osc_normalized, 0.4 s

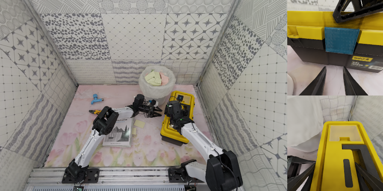R 352 -277 176, 77 -27 -58, -33 -94 0, 86. L 386 -184 76, -21 -97 -15, -98 21 3, 41. Camera -113 -58 887, 63 0 -77, -1 -100 0

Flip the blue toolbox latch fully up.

[0.008, 0.009, 0.011, 0.004, -0.002, 0.014, 0.04, -0.102, -0.178, -0.003, -0.055, 0.030, -0.072, 0.15]
